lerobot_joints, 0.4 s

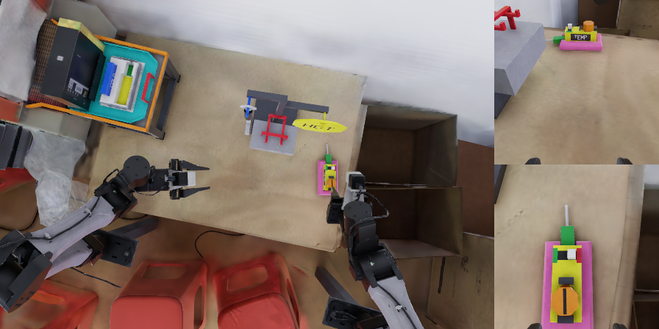R joints 32 85 52 -18 12 13, 342 -219 118, 62 17 -77, 26 -97 0, 42. L joints -26 85 28 33 43 17, 275 141 132, 30 -90 -31, -95 -31 0, 46. Camera 290 26 1010, 6 2 -100, 28 -96 0
{"right_j1.pos": 32.1, "right_j2.pos": 84.8, "right_j3.pos": 52.1, "right_j4.pos": -17.6, "right_j5.pos": 11.6, "right_j6.pos": 12.6, "right_grip.pos": 46, "left_j1.pos": -26.2, "left_j2.pos": 84.9, "left_j3.pos": 28.3, "left_j4.pos": 32.8, "left_j5.pos": 42.9, "left_j6.pos": 17.0, "left_grip.pos": 50}

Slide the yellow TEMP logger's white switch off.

{"right_j1.pos": 32.3, "right_j2.pos": 84.0, "right_j3.pos": 51.4, "right_j4.pos": -17.7, "right_j5.pos": 11.6, "right_j6.pos": 12.6, "right_grip.pos": 46, "left_j1.pos": -26.2, "left_j2.pos": 84.9, "left_j3.pos": 28.3, "left_j4.pos": 32.8, "left_j5.pos": 42.9, "left_j6.pos": 17.0, "left_grip.pos": 50}
